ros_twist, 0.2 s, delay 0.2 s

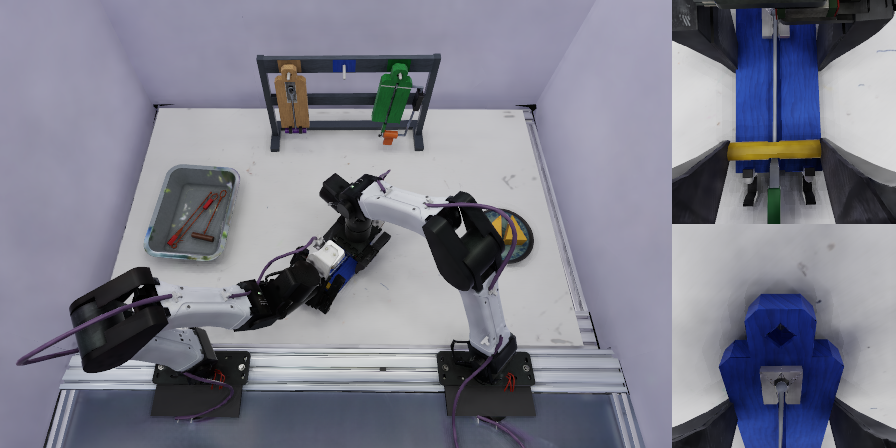R 251 -10 15, 0 -1 -100, -64 -77 0, 72. L 189 45 36, 62 -50 -60, -63 -77 -1, 72. Camera -148 8 966, 46 1 -89, 0 -100 -1

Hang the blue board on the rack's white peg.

right_twist: {linear: {x: 0.000, y: 0.000, z: 0.000}, angular: {x: 0.00, y: 0.00, z: 0.00}}
right_gripper: {position: 0.031}
left_twist: {linear: {x: -0.024, y: 0.026, z: 0.005}, angular: {x: 0.04, y: 0.02, z: -0.01}}
left_gripper: {position: 0.031}
